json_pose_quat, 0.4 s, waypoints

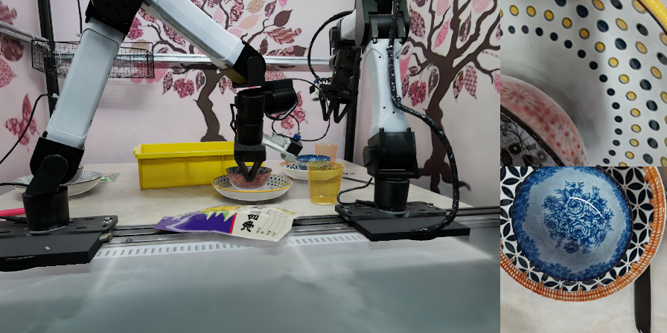R 366 -337 191, 6 18 -98, 36 -92 -15, 43. L 170 -54 64, 31 -4 -95, -94 13 -32, 4. Camera -530 57 216, 97 -16 -18, -16 -99 0
{"right": {"position": [0.366, -0.337, 0.191], "rotation": [0.085, -0.979, -0.180, -0.047], "gripper": 0.043}, "left": {"position": [0.170, -0.054, 0.064], "rotation": [0.106, -0.647, 0.746, -0.119], "gripper": 0.004}}

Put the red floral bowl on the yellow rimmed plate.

{"right": {"position": [0.366, -0.337, 0.192], "gripper": 0.044}, "left": {"position": [0.169, -0.058, 0.064], "rotation": [0.107, -0.642, 0.748, -0.129], "gripper": 0.000}}
